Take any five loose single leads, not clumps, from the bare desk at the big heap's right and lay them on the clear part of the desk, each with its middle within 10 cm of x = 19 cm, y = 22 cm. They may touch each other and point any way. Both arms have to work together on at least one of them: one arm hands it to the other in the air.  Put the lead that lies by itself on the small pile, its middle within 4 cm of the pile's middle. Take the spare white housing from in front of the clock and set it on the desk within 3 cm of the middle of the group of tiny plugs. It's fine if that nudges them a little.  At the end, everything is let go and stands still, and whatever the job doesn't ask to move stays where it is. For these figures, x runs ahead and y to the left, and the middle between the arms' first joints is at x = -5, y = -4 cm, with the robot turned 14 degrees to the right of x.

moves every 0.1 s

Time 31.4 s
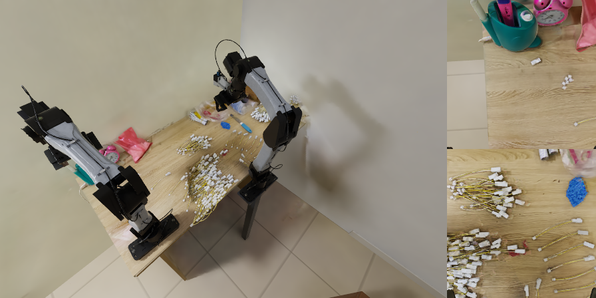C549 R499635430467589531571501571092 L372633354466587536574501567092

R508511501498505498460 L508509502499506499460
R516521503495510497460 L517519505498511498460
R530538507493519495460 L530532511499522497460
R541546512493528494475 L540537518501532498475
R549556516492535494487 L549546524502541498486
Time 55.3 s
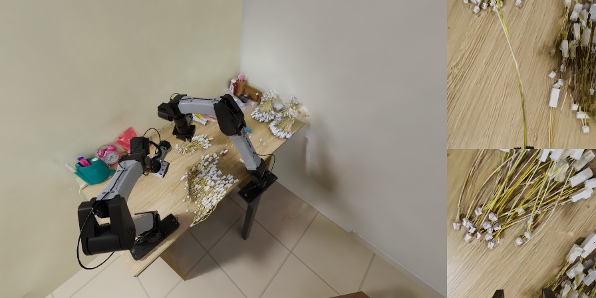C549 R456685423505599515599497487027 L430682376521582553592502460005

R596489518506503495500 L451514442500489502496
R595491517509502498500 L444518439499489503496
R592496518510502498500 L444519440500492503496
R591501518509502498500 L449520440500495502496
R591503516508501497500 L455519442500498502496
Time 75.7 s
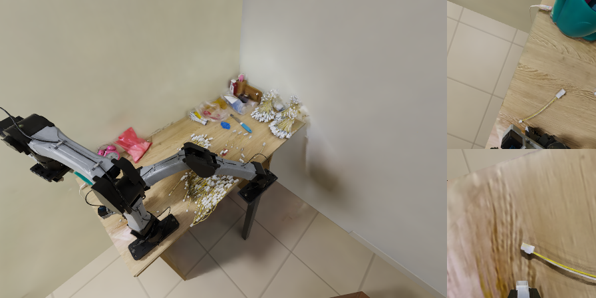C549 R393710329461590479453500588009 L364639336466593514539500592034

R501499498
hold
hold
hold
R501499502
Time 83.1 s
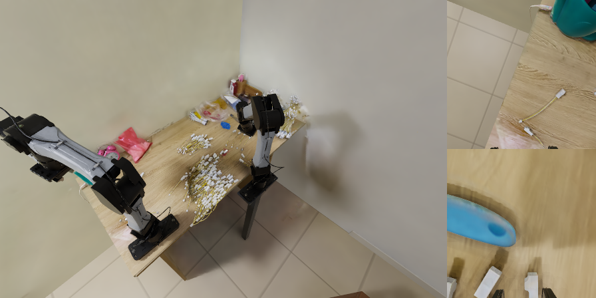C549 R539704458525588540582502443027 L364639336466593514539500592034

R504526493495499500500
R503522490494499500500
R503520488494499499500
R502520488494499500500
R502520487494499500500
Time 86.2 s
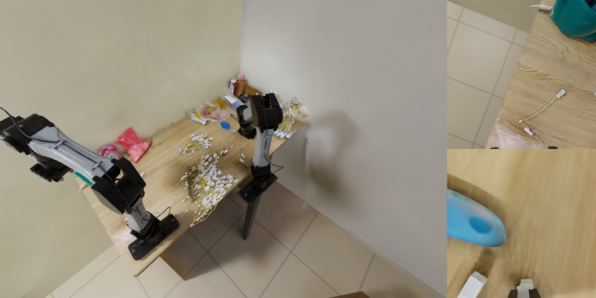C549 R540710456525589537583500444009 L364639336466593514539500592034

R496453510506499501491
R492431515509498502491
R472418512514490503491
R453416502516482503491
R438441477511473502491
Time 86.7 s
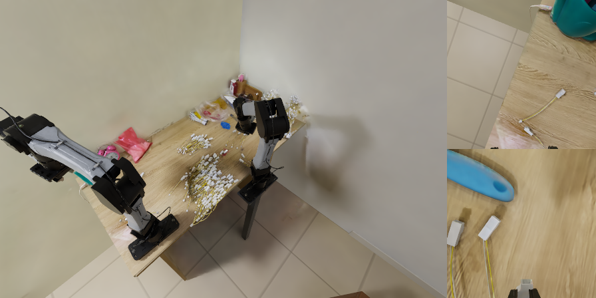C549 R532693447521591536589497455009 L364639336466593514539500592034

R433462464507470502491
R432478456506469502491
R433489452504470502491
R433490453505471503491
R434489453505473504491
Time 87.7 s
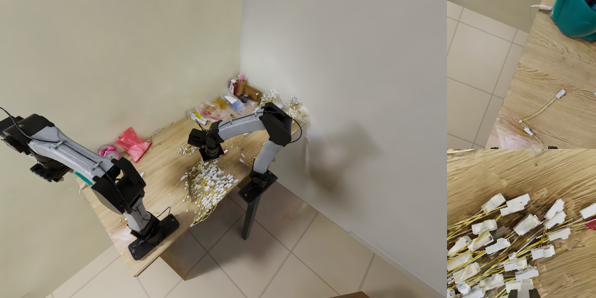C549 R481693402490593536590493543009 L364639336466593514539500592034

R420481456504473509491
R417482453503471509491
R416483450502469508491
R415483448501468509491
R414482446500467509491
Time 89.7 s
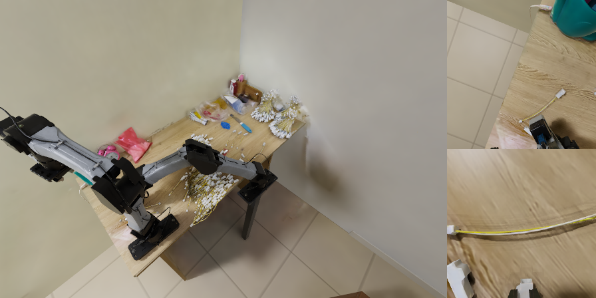C549 R395710339460591497490499599009 L364639336466593514539500592034

R487498490499498505491
R490498491499498504491
R491497491499499504491
R491498491499499503491
R491498491499499503491
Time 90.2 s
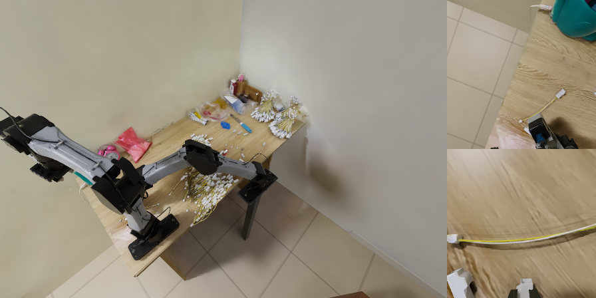C549 R394710338458591496490499599009 L364639336466593514539500592034

R492498492499499503491
R495498494
R497498497
R498498498
R498498498
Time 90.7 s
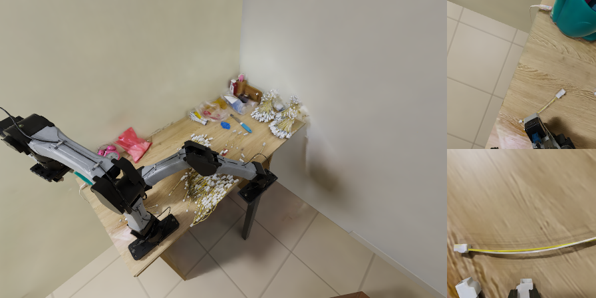C549 R392710337457590496489500599009 L364639336466593514539500592034

R499498499
R499498499
R499498499
R499498499
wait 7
R500498501500500500519
R500498501500500500519
R500498501500500500514
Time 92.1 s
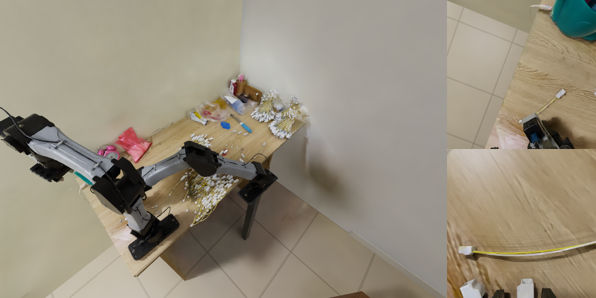C549 R392710336457590495488500599027 L364639336466593514539500592033

hold
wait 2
R501487502500500501500
R502476502500500502500
R511457507500503503500
R520438513500505504500
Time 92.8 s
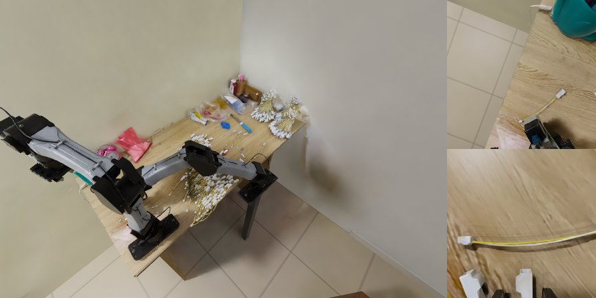C549 R395708337459591495489500599027 L364639336466593514539500592033

R541433533500516503500
R556437551501525502500
R564457566501535501500
R562475577502541501500
R559487580502544503500
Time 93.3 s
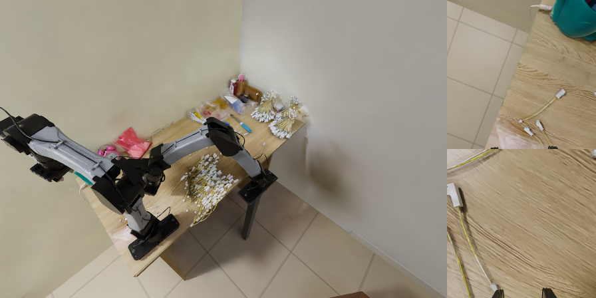C549 R417692356462592508520499598027 L364639336466593514539500592033

R556488578502545506500
R556485577502545507500
R557483577502545507500
R558484577503545507500
R562487577503545506500
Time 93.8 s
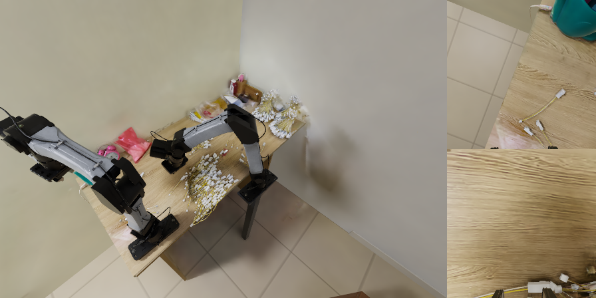C549 R439690386469591529569500573027 L364639336466593514539500592033

R566491575503544504500
R568492574503544503500
R569493573504543502500
R570493571504542502500
R571494570504541501500
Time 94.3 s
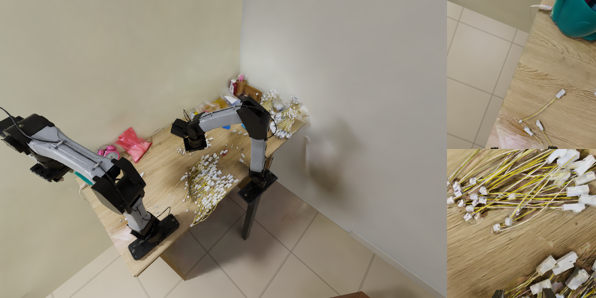C549 R464688416489590541597501524027 L364639336466593514539500592033

R572494568503541500500
R572495566503541500500
R570494565504540500500
R567493566504540500500
R564493567504539499500
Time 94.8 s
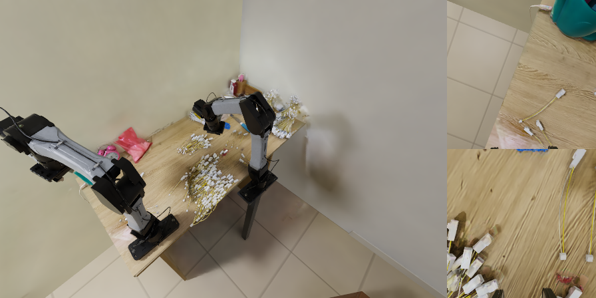C549 R492688445513591540595500469027 L364639336466593514539500592033

R563499564503538498500
R562503562503537498500
R552515545502530497500
R542524531502524496500
R526524515502514497500
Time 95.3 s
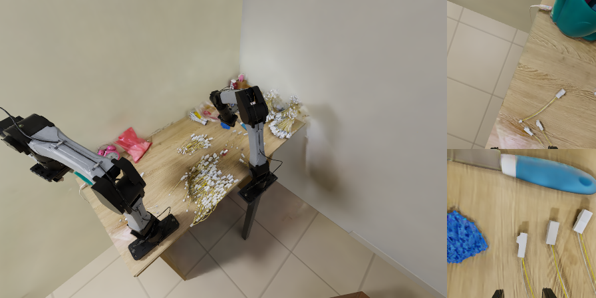C549 R512695464530591529575497434027 L364639336466593514539500592033

R512519511504508498500
R509508506505505498500
R511505501502504497500
R512504498501503497500
R512504497501503496500
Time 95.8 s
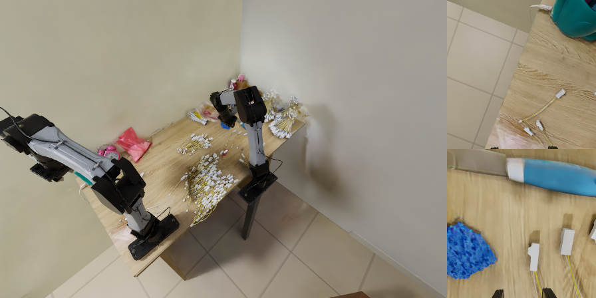C549 R512697467529590531573501431027 L364639336466593514539500592033

R512504497500503496500
R512504497500502496500
R511503497500502497500
R508502498
R504500500
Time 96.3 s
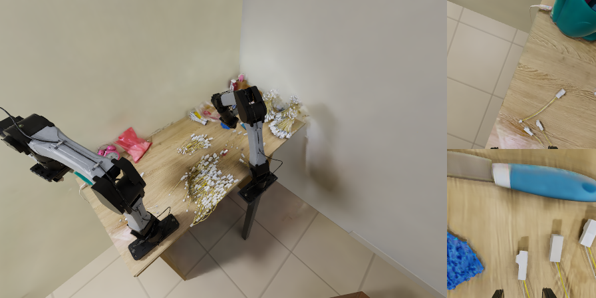C549 R515698466532590531571498430027 L364639336466593514539500592033

hold
hold
hold
hold
R502509499
R504520499499500499500
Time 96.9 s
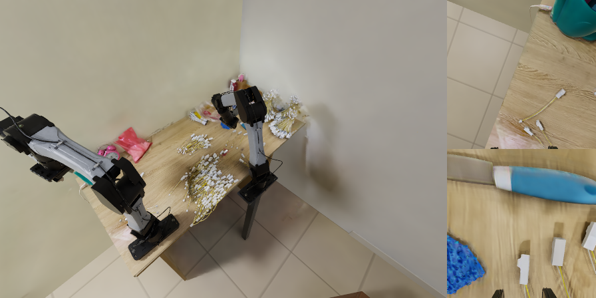C549 R515700467532589532571499429027 L364639336466593514539500592033

R506528498
R505532501497500499500
R504528501497500499500
R502522503499499500500
R500513502
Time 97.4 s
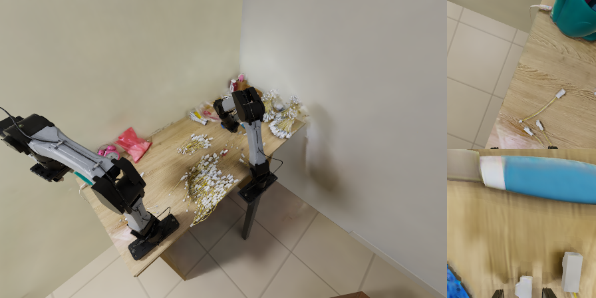C549 R517709469533589533569501428027 L364639336466593514539500592033

R500508499
R500506498497498499500
R499505498497498499500
R499505499497498499500
R499504499
R499503499
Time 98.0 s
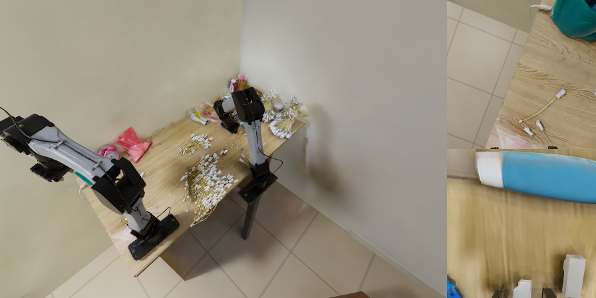C549 R517710468533589532570500429027 L364639336466593514539500592033

hold
R498501500
R498501501
R498501501
R498501501
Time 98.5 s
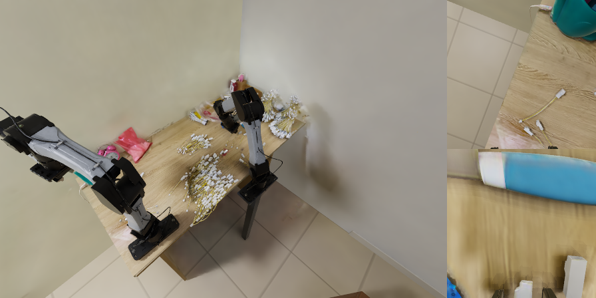C549 R517710469533589532571499429027 L364639336466593514539500592033

R498501500
hold
hold
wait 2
R499501499500500501478
R499501499500500501478
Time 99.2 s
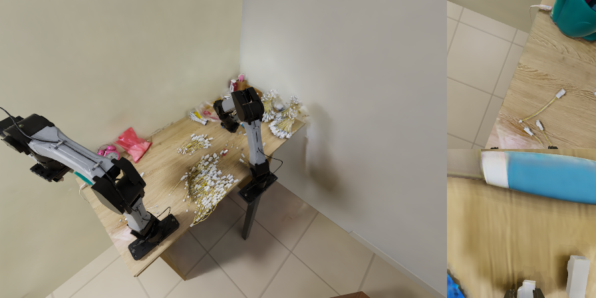C549 R517710469533589532571499429012 L364639336466593514539500592033

R500501499500500500492
R501501498
R501501498
R501501498
R501501498
R501501498
R501501498
R501501498
R501501498
R501501498
R501501498
R501501498
R501501498
R501501498
R501501498
R501501498
R501501498
R500490502501501501491
R498479506503501502491
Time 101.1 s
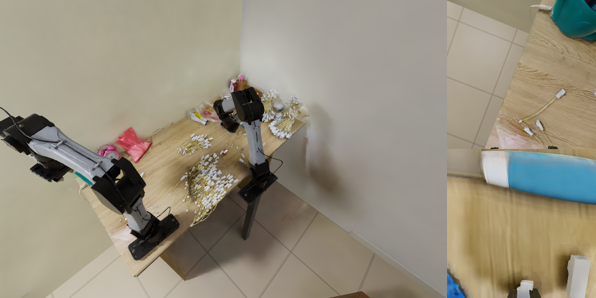C549 R517710469533589531571499429010 L364639336466593514539500592033

R493455507505499503491
R488432509507498504491
R470419498510489505491
R453415484512481505491
R442438459507472502491
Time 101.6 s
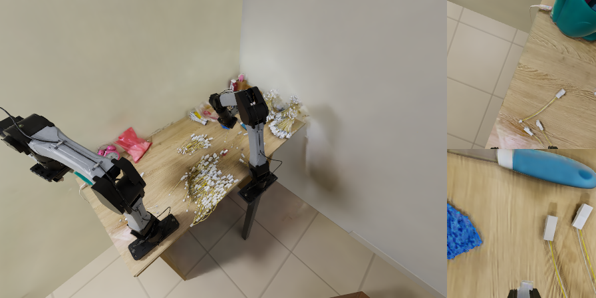C549 R509693460528590533579498439010 L364639336466593514539500592033

R441462445503469500491
R443482440501468499491
R441487442502468501491
R439485445504468503491
R437483447505468504491
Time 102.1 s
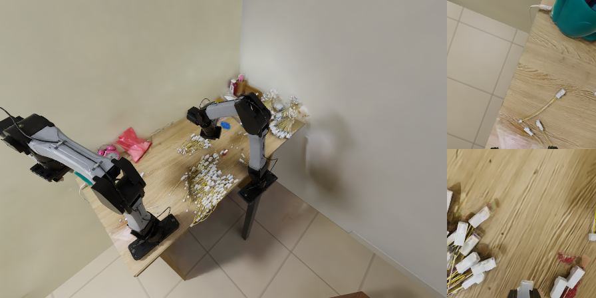C549 R484691432513591539598494482010 L364639336466593514539500592033

R435483448505468505491
R435485447504468505491
R434486445504468505491
R433486445503468505491
R429487445503468505491
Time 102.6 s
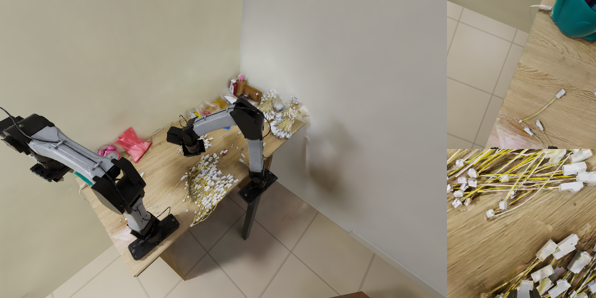C549 R459692406494591541596494528010 L364639336466593514539500592033

R425485446502468506491
R424485444502467506491
R423485443501466506491
R423484441501466506491
R422484439501465506491
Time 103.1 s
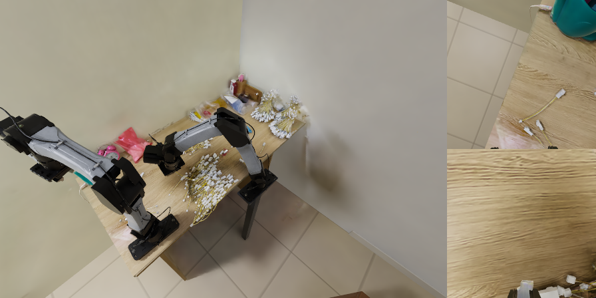C549 R432694381476591533575496566010 L364639336466593514539500592033

R421483437501465507491
R421483436501464508491
R426485439500466508491
R430488442500468507491
R440497450500472505491
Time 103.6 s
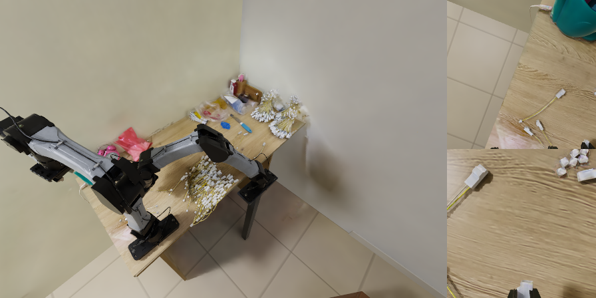C549 R406695358462590519544500590010 L364639336466593514539500592033

R450505457501475503491
R462514469501482502491
R469517477501487502491
R476514485500492503491
R479510490500495504491
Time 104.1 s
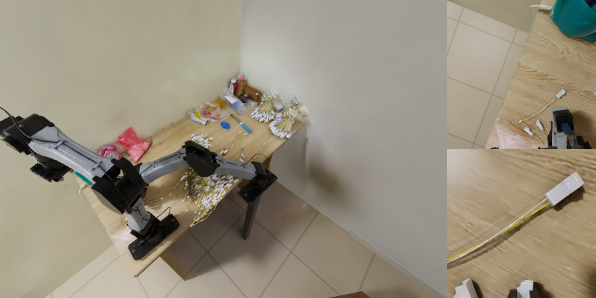C549 R394709347462592511523498597010 L364639336466593514539500592033

R481501492500497506491
R481498493500498507491
R486498494500498505491
R489498494500498504491
R491498495500498503491
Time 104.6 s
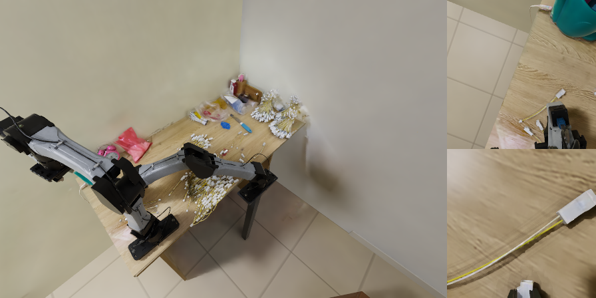C549 R391710346459591510522499598010 L364639336466593514539500592033

R492498495
R492498495
R492498495
R494498495
R496498496
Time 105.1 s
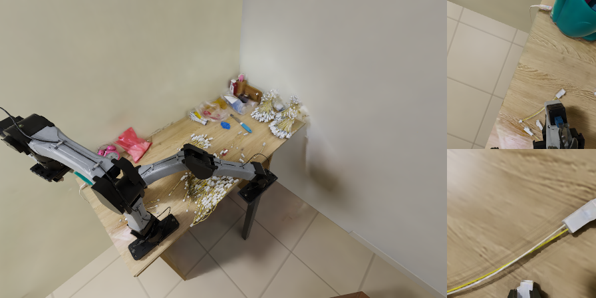C549 R389710345457590510521499598010 L364639336466593514539500592033

R498498497
R499498498
R499498499
R500498499
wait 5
R500499501500501500519
R500499501500501500519
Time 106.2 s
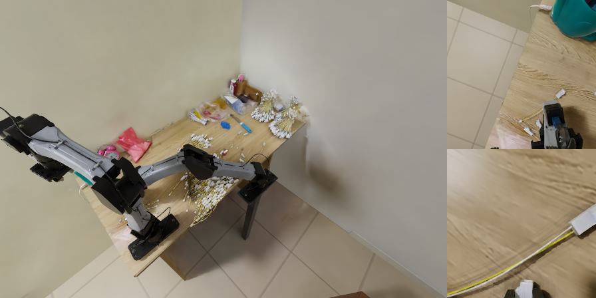C549 R389710344457590509520500598013 L364639336466593514539500592033

R500499500500501500514
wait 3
R501488501500500501500
R503477501
R513458507500503502500
R522438512499505503500
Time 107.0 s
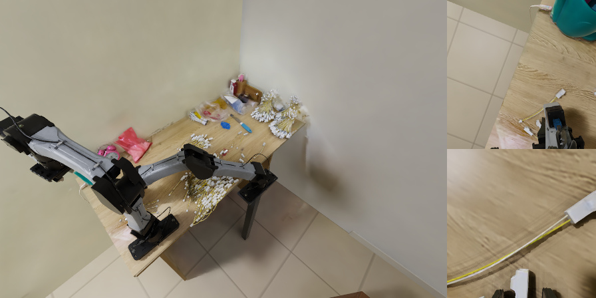C549 R392709345460591510520498598027 L364639336466593514539500592033

R543432530500515503500
R558433546501523503500
R565449559501531504500
R564467570502537505500
R561479574502540506500
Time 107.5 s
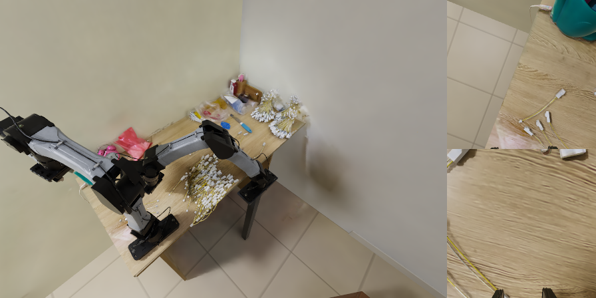C549 R417694362467592521547496588027 L364639336466593514539500592033

R561482573502541507500
R560480571502541508500
R561479570502541509500
R562481570503540509500
R565483569503540507500
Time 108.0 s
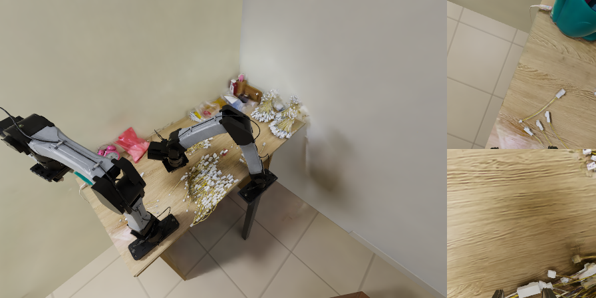C549 R442691389480591536584497554027 L364639336466593514539500592033

R567485568503539506500
R570487567503539505500
R572489566504538504500
R573490565504538502500
R575491563504537501500
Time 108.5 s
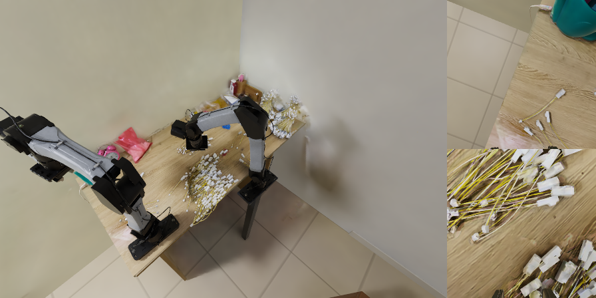C549 R469689418499590543600499505027 L364639336466593514539500592033

R575491561504536501500
R575491559504536501500
R575491558503535500500
R575492557503535500500
R572491559503534500500
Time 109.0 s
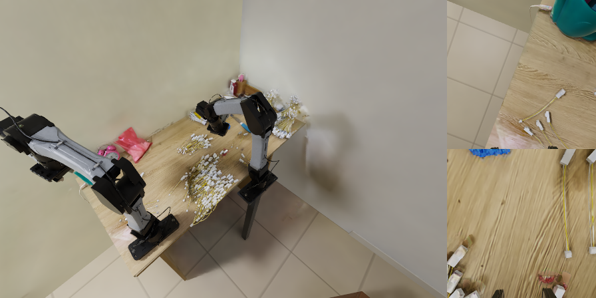C549 R499688443520590538590499455027 L364639336466593514539500592033

R566495559504533499500
R564500557503532498500
R553513541501526498500
R543521529501520498500
R524522516502512498500
